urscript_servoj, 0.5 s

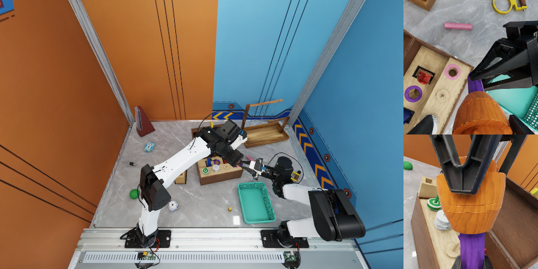R joints 5 80 21 51 -61 -35, 290 -132 166, 40 91 -8, 83 -32 46, 19. L joints -51 112 118 -64 10 -3, 286 -84 230, 19 -50 -85, -79 -59 18, 72. Camera -127 59 879, 65 1 -76, 0 -100 -1
servoj([0.0864, 1.4010, 0.3655, 0.8945, -1.0637, -0.6157]) # right
rq_move(202) # right
servoj([-0.8883, 1.9592, 2.0510, -1.1224, 0.1753, -0.0464]) # left
rq_move(60) # left

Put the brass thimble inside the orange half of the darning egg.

servoj([0.0722, 1.4166, 0.3620, 0.8834, -1.0078, -0.6092]) # right
rq_move(255) # right
servoj([-0.9977, 1.6322, 1.7188, -1.3322, 0.1195, -0.5031]) # left
rq_move(142) # left
